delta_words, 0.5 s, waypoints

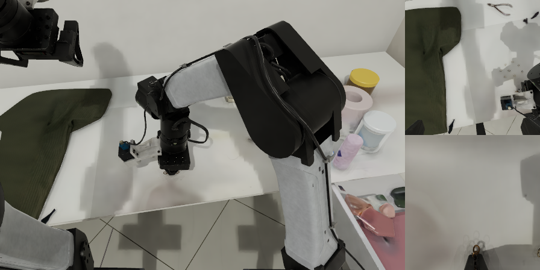R -78 546 392, -12 99 -2, -15 0 99, 4. L -260 255 412, 1 88 48, 100 0 -2, 94. Camera 560, 0 73 68, 100 1 0

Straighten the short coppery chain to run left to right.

R right 5 up 16 away 10 tipaway 1 ccw 4 tipright 5 close 2 L right 0 open 1
